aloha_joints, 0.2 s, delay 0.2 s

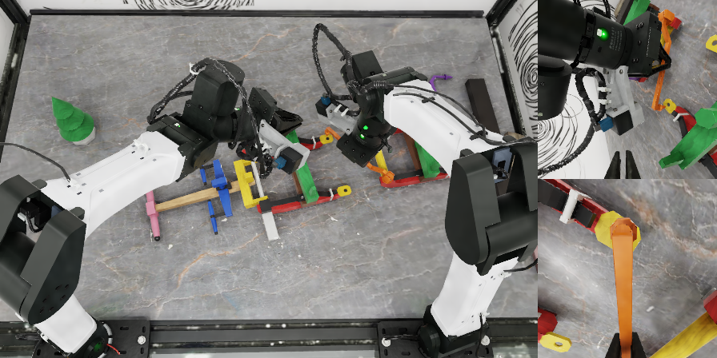R joints 18 113 82 -58 0 -28, 353 -190 52, 1 0 -100, 72 -69 1, 7. L joints -35 105 69 3 31 88, 363 -57 173, 29 -84 -46, -47 29 -83, 4. Camera -7 5 853, 36 -2 -93, -1 -100 2
[-0.615, 1.825, 1.205, 0.046, 0.540, 1.534, 0.04, 0.307, 1.980, 1.429, -1.008, 0.004, -0.495, 0.07]

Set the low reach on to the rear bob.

[-0.615, 1.825, 1.205, 0.046, 0.540, 1.534, 0.04, 0.311, 1.990, 1.437, -1.028, 0.019, -0.494, 0.00]
